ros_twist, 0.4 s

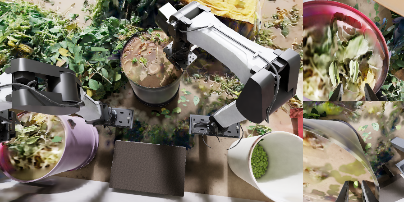R 207 -46 330, -2 -1 -100, -67 -75 2, 22. L -88 491 372, -4 13 -99, 95 32 0, 36. Camera -83 -1 923, 23 7 -97, 9 -99 -5

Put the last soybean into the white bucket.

right_twist: {linear: {x: -0.001, y: -0.001, z: 0.000}, angular: {x: 0.01, y: 0.00, z: 0.00}}
right_gripper: {position: 0.002}
left_twist: {linear: {x: -0.002, y: 0.000, z: 0.001}, angular: {x: 0.01, y: 0.00, z: 0.00}}
left_gripper: {position: 0.036}
